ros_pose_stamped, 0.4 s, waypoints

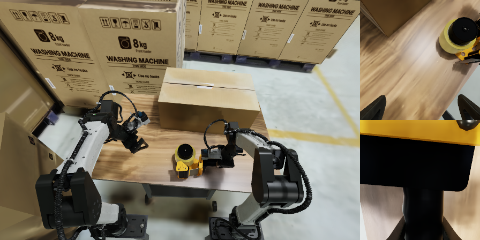R 263 -184 41, -3 24 -97, 100 0 -3, 36. L 308 176 173, 30 -49 -82, -78 -62 9, 94. Camera -82 6 806, 62 0 -78, 3 -100 2
right_pose: {position: {x: 0.2630, y: -0.1841, z: 0.0408}, orientation: {x: -0.704, y: -0.700, z: -0.073, w: 0.097}}
right_gripper: {position: 0.0360}
left_pose: {position: {x: 0.3080, y: 0.1764, z: 0.1727}, orientation: {x: 0.866, y: -0.400, z: 0.250, w: 0.167}}
left_gripper: {position: 0.0940}

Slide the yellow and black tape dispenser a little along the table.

right_pose: {position: {x: 0.3037, y: -0.1680, z: 0.0676}, orientation: {x: -0.625, y: -0.768, z: -0.087, w: 0.108}}
right_gripper: {position: 0.0000}
left_pose: {position: {x: 0.3122, y: 0.1409, z: 0.1480}, orientation: {x: 0.794, y: -0.497, z: 0.262, w: 0.231}}
